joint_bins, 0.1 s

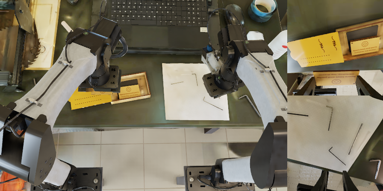R joints 2 88 62 -65 -1 -17, 255 -219 63, -2 1 -100, 32 -95 -1, 27. L joints -23 94 73 -70 0 -21, 260 120 83, -3 1 -100, -3 -100 -1, 67. Camera -7 23 823, 31 -3 -95, -2 -100 3

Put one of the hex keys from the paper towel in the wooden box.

120 128 128 128 128 117 74 125 130 130 129 128 122 70
